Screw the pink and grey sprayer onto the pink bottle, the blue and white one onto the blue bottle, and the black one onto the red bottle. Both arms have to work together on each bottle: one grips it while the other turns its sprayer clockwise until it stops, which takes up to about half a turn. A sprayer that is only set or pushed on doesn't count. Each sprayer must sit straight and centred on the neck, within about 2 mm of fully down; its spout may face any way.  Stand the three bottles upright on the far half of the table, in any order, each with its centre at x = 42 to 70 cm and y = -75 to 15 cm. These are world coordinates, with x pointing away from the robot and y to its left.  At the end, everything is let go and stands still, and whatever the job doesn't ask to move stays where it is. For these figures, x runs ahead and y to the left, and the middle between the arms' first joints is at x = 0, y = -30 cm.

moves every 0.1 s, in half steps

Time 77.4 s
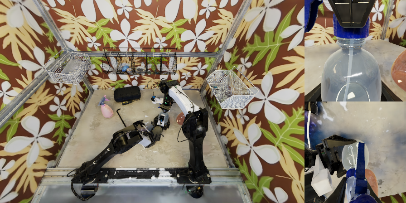C551 R521663359496600504547498588029 L519685362536505593593504464082

R502522498496612499500
R502522500496618497500
R502522500496620497500
R502520500496588497500
R504518503499556496500
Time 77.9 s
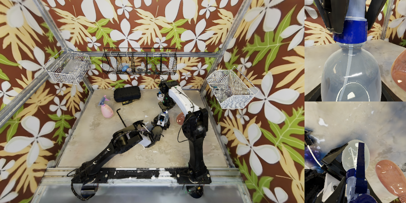C551 R521664360498600505589500546029 L519685362536505593593505464082

R503516505499530496500
R505514505499518496500
R505514505499510496500
R505512505499506496500
R503512505
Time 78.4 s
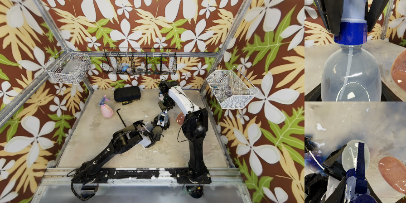C551 R521664360499600504593500537029 L519685362536505593593505464082

R503512505
R503512505
R505512505
R506512503
R506512503
R504512503
R504512503
R506512503
R506512503499532496500
R506512503499566496500
